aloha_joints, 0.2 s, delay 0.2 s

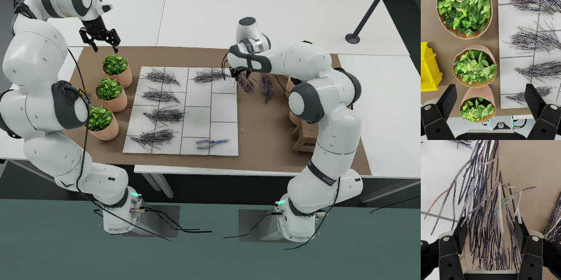R joints 12 27 12 -94 -11 120 10, 626 -153 78, 3 -4 -100, 34 -94 5, 58. L joints -11 -1 11 -96 0 93 7, 541 461 310, -6 0 -100, -5 -100 1, 87. Camera -239 -29 1036, 45 2 -89, 5 -100 0
[-0.200, -0.026, 0.184, -1.683, -0.001, 1.620, 0.124, 0.99, 0.205, 0.473, 0.215, -1.634, -0.187, 2.098, 0.171, 0.66]

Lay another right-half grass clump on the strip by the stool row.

[-0.200, -0.026, 0.184, -1.683, -0.001, 1.620, 0.124, 0.99, 0.161, 0.483, 0.152, -1.630, -0.089, 2.105, 0.394, 0.20]
